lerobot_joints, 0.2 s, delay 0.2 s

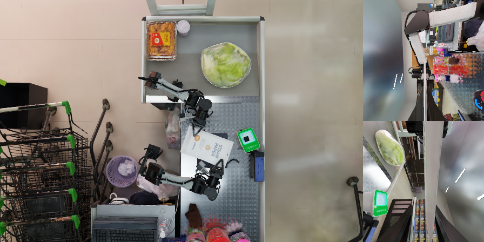R joints 3 100 82 17 -86 -90, 395 -43 350, 2 100 0, 3 0 100, 39. L joints -6 60 54 4 84 91, 211 42 358, 1 -100 0, 0 0 -100, 3. Camera 159 61 1976, -3 2 -100, 94 35 -2
{"right_j1.pos": 2.9, "right_j2.pos": 100.1, "right_j3.pos": 81.7, "right_j4.pos": 17.1, "right_j5.pos": -86.4, "right_j6.pos": -89.6, "right_grip.pos": 41, "left_j1.pos": -5.7, "left_j2.pos": 59.9, "left_j3.pos": 54.2, "left_j4.pos": 4.1, "left_j5.pos": 84.0, "left_j6.pos": 91.3, "left_grip.pos": 3}

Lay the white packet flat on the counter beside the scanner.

{"right_j1.pos": 3.0, "right_j2.pos": 101.0, "right_j3.pos": 83.5, "right_j4.pos": 17.6, "right_j5.pos": -86.5, "right_j6.pos": -88.6, "right_grip.pos": 0, "left_j1.pos": -5.7, "left_j2.pos": 59.9, "left_j3.pos": 54.3, "left_j4.pos": 2.9, "left_j5.pos": 84.2, "left_j6.pos": 91.2, "left_grip.pos": 0}
